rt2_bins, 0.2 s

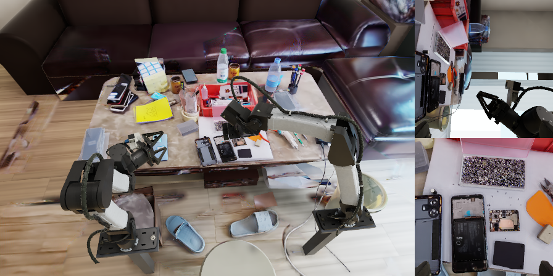R 345 -36 168, 60 5 -80, 10 -100 1, 92. L 311 263 177, 64 -77 -1, 2 1 100, 93. Camera -296 152 901, 64 -7 -76, -10 -99 0

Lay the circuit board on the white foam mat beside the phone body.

1 128 128 128 128 128 128 0 128 128 128 128 128 128 0
